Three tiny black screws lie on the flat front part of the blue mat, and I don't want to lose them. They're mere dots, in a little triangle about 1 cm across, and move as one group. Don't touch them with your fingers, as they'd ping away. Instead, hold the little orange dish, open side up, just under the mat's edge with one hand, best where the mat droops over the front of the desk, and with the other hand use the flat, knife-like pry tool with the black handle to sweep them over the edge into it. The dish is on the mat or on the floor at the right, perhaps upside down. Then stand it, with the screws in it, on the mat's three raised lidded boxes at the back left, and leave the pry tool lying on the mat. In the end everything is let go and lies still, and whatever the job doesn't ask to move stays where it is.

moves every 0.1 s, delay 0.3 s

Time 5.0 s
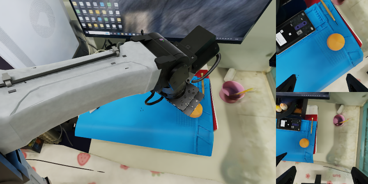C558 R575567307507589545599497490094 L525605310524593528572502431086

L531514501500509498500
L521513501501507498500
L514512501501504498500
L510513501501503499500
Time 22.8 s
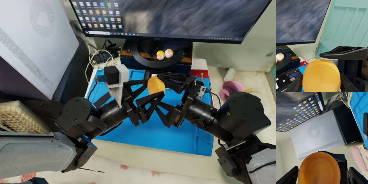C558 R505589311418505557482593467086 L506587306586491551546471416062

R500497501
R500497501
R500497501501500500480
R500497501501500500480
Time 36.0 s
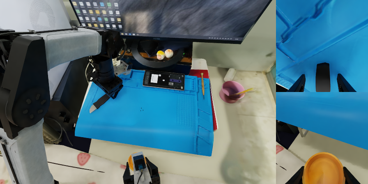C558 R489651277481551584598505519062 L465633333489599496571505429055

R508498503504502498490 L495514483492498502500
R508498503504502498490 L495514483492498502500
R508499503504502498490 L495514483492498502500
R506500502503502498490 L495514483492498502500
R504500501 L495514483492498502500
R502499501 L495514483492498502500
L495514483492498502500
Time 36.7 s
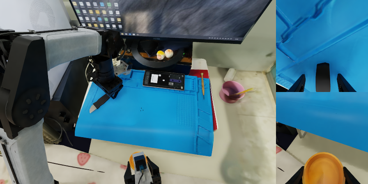C558 R491651278483549586598503518062 L465633333489599496571505429055

L496514483492498502500
L496510483492498502500
L495505483492498502500
L495505483492498502485
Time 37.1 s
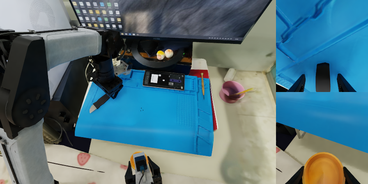C558 R491650278483548586598502518062 L465633333489599496571505429055

L495505483492498502485
L495505483492498502492
L495505482492498502500
L495505482492498502500
L495505482492499502500
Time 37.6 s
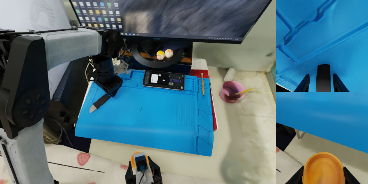C558 R492650278484548586598502517062 L465633333490599497571505429041

L495505482492499502488
L495505482492499502488
L495505483492499502494
L494504483492499502500
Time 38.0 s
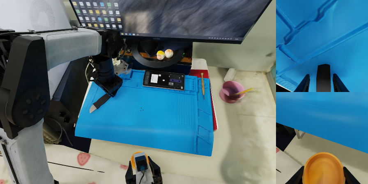C558 R492650278484548586598502517062 L466633333490599497571505430035

L494504483492499502500
L495504483492499503500
L495504483492499503471
L495504483492499503471
L494504484492499502477
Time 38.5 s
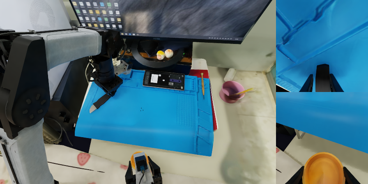C558 R492650278484548586598502517062 L466633333490599496571504430029

L494504484492499502477
L494504484492499502477
L495504484493499502490
L495504484493499503490
L495504484493499503490
L495504484492500502490
L494504484492500502490
L494504484493500502490
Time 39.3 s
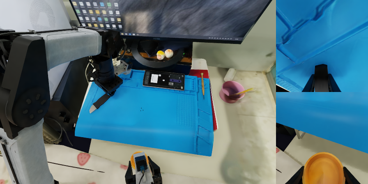C558 R491650278484548586598502517062 L466633333490599496571504430024

L495504484493500502490
L495504484492500502490
L495504484492500502490
L495504484493500502490
L495504484493500502490
L495504484492500502490
L495504484492500502490
L495504484493500502490
L495504484493500502490
L495504484493500502490
L495504484492500502490
L495504484492500502490
L495504484493500502490
L497485489493499502490
L499466494493499502490
L503459498498492498490
L507460503504486493490
L506471496505481490490
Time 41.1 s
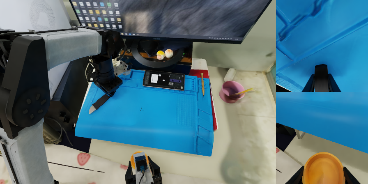C558 R491650278484548586598502517062 L465632332489599493572503430024

L508473496507478488490
L508474499510476486490
L510477503512476485490
L511479505513476485490
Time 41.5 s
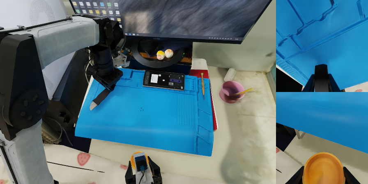C558 R491650278484548586598502517062 L467624333494600494579502439024

L512480508514476484490
L512480509514475484490
L513479511515475484490
L513479513516475484490
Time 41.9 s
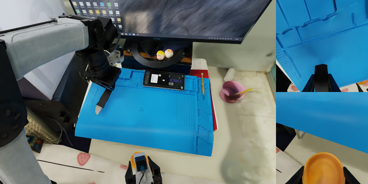C558 R491650278484548586598502517062 L469620330505600503591496460024

L513479513516475484490
L514478513516476484490
L514477513516476484490
L516476513517477484490
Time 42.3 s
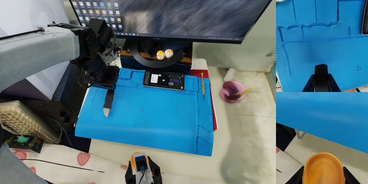C558 R491650278484548586598502517062 L470619330513598514597490479024

L515476513517477484490
L514476514518476484490
L512475516518475484490
L511474516518475485490
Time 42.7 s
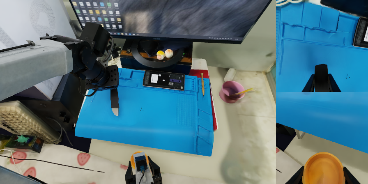C558 R491650278484548586598502517062 L473617329520594527598480500024

L510473517518475485490
L510472517519474485490
L509473516519474485490
L508473516519474484490
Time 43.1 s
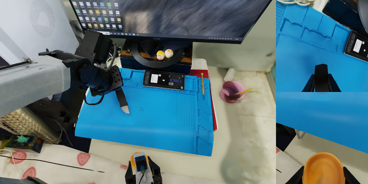C558 R491650278484548586598502517062 L476615329522588543592466521024

L506472516519473484490
L505473515519473484490
L506475514520473484490
L504483512518477486490
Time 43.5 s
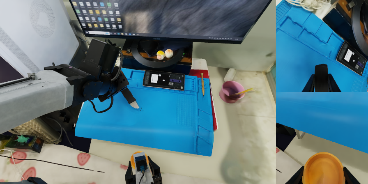C558 R491650278484548586598502517062 L479615330520581555583456534024

L501489511515482488490
L499490512513486491490
L499492511510491494490
L501495508509494496490
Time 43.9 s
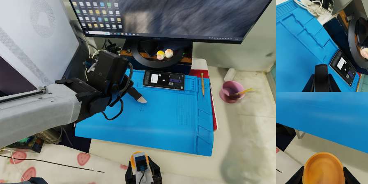C558 R491650278484548586598502517062 L481615330515572568568443546024

L501497505507496497490
L501498504506497497490
L502497504506498497490
L502497503506498498490
